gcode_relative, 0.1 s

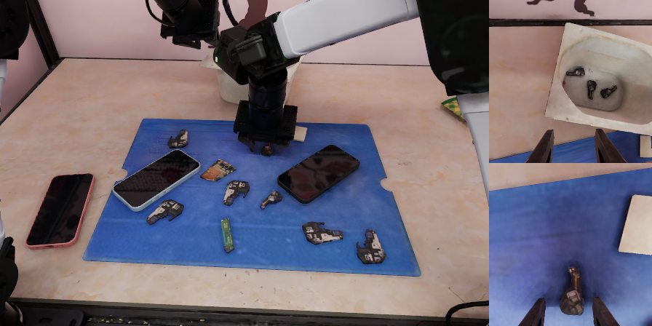R 358 -23 21, 29 -3 -96, -14 -99 -2, 41. L 512 99 159, 59 -24 -77, -16 -97 18, 35. Camera -154 -1 445, 74 3 -68, 4 -100 0

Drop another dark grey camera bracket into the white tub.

T1 G91 G1 X-2.6 Y-1.2 Z-3.1 A0.1 B0.3 C0.1 S41.4
T2 G91 G1 X0.6 Y-0.9 Z2.0 A0.1 B-0.2 C0.1 S35.7
